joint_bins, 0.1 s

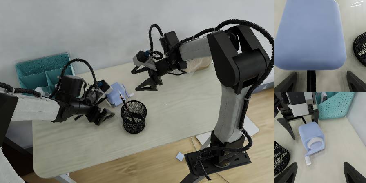R joints 9 111 60 -20 -61 -64, 338 -106 79, 2 89 -46, 100 -5 -5, 81. L joints -33 105 42 11 28 22, 283 29 18, 20 -69 -70, -92 -37 10, 85. Camera -122 2 740, 52 -13 -84, -23 -97 0

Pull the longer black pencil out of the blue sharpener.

133 133 144 104 138 113 230 133 124 126 117 129 138 182
